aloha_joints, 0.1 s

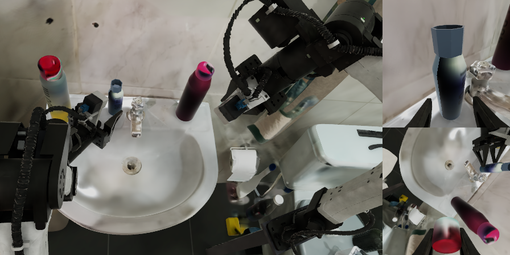R joints 32 94 104 -85 -11 -83, 266 -110 249, 13 30 -95, 88 40 24, 31. L joints -15 131 43 82 37 4, 423 86 45, 60 -79 -9, -80 -60 -1, 51. Camera 46 194 701, 36 -38 -85, -35 -90 26
[-0.270, 2.292, 0.747, 1.433, 0.647, 0.078, 0.54, 0.552, 1.635, 1.812, -1.477, -0.186, -1.446, 0.33]

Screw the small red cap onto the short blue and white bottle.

[-0.301, 2.334, 0.815, 1.371, 0.600, 0.065, 0.55, 0.552, 1.635, 1.811, -1.477, -0.186, -1.446, 0.00]
